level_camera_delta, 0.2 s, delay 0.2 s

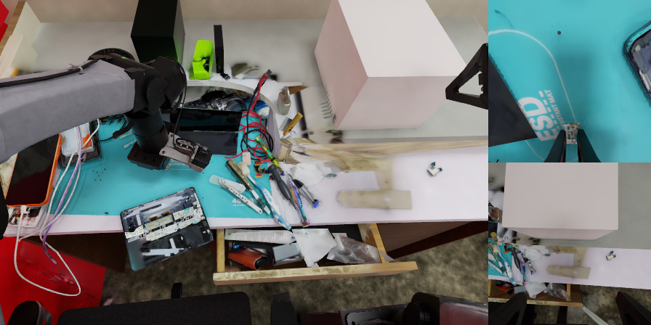R 325 243 247, -5 88 48, 100 1 9, 92. L -153 539 284, -1 100 -2, -26 -2 -97, 13. Camera 553, 4 88 47, 100 -5 0

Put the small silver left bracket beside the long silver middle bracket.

R500500500 L501471499500501500498
